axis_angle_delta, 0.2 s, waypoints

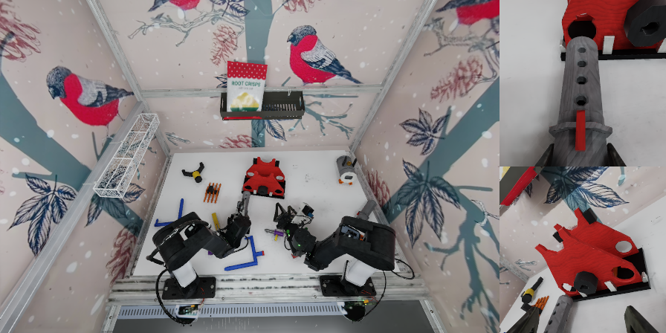R 273 -81 147, 98 18 -3, 12 -78 -62, 67. L 294 105 41, 85 -14 -51, -18 -98 -4, 38. Camera -124 54 897, 64 1 -77, -1 -100 -2

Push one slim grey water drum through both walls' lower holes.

right position: 0.0 0.0 0.0; rotation: 0.98 0.13 -0.18 0.1; gripper: 6.8
left position: 0.1 -0.1 0.2; rotation: -0.97 -0.22 -0.03 0.5; gripper: 2.5
